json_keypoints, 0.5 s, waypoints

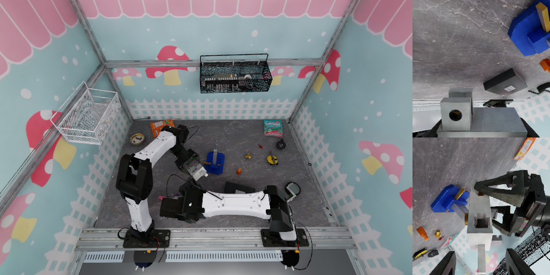R 180 92 194, 84 -1 -54, 43 61 67, 51. L 282 100 125, -26 -50 -83, 61 -75 26, 64. Camera -125 46 876, 63 -1 -78, -1 -100 0
{"right": {"points": [79.2, 92.4, 258.3, 164.8, 70.3, 169.8, 195.6, 113.3, 217.3]}, "left": {"points": [312.5, 159.6, 224.5, 307.4, 68.7, 135.8, 255.8, 131.4, 114.2]}}

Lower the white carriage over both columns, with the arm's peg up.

{"right": {"points": [116.4, 91.1, 235.9, 201.6, 69.1, 146.6, 233.2, 112.0, 195.5]}, "left": {"points": [313.9, 159.0, 227.3, 305.8, 72.5, 137.3, 262.4, 125.4, 118.4]}}
